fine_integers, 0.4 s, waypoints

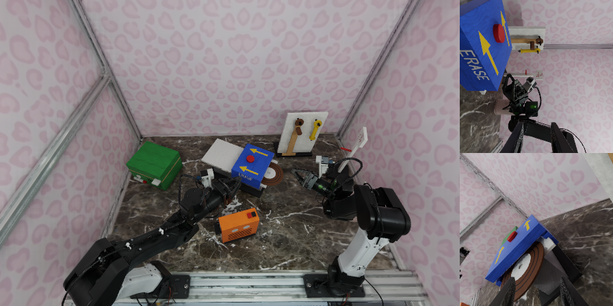R 393 -216 153, 64 77 0, 55 -46 -70, 46. L 284 32 247, 64 -77 0, 1 0 100, 29. Camera -111 64 887, 64 -1 -77, -1 -100 0
39258,-21631,15313,-16930,-857,-11480,4627,28385,3204,24654,14989,5509,5400,2872

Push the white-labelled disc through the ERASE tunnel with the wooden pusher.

41368,-22812,16929,-17605,-4218,-15491,5292,28389,3196,24683,14976,5500,5405,3006
